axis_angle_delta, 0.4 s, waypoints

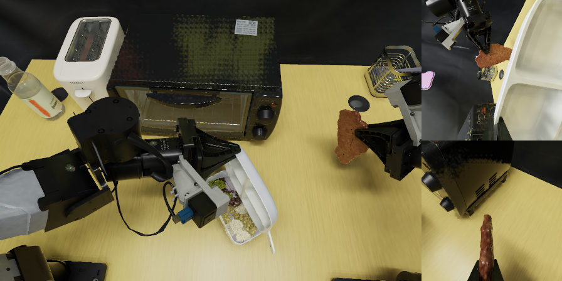R 278 -263 176, 65 51 -56, 61 -79 -2, 10. L 213 -20 212, 24 -95 -22, -37 12 -92, 5. Camera 53 -1 555, 46 5 -89, 5 -100 -3

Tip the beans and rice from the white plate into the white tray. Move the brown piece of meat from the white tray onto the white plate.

right position: 0.0 0.0 0.0; rotation: 0.70 -0.17 0.70 0.1; gripper: 0.0
left position: -0.6 1.1 0.7; rotation: -0.94 -0.33 0.11 5.1; gripper: 0.0
